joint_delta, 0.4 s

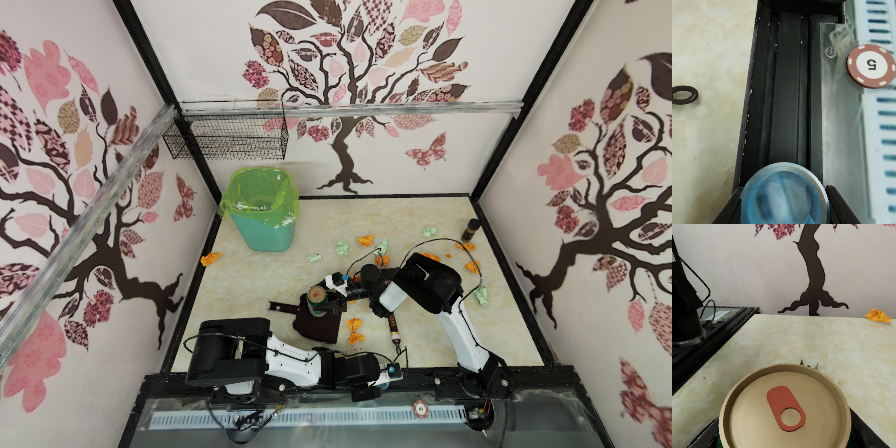R joints 46 132 51 79 -53 -2, 230 124 90, -16 99 -3, 99 16 1, 64. L joints -88 93 31 14 0 -1, 12 -54 23, 3 -65 -76, -100 -3 -1, 47. Camera -125 56 888, 63 0 -77, -2 -100 -1

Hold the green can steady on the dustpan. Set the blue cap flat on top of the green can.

R500500500500500500492 L532296573167522542489
